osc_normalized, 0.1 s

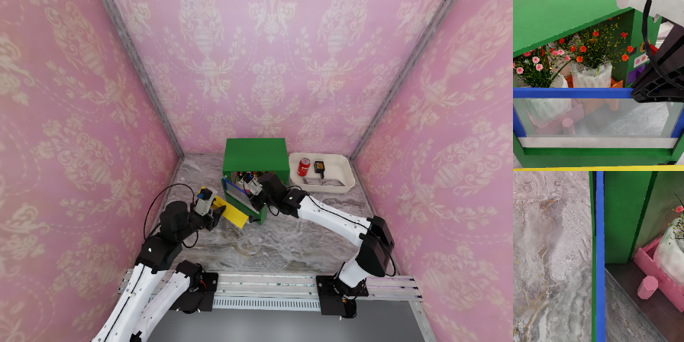R 298 80 225, 45 64 -63, 82 -58 -1, 4. L 217 191 290, 77 -52 -38, -56 -83 1, 50. Camera -100 40 889, 63 2 -78, 2 -100 0

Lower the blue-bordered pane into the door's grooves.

[0.003, -0.002, -0.007, -0.006, 0.004, -0.012, 0.39, 0.000, 0.000, 0.000, 0.000, 0.000, 0.000, 0.18]
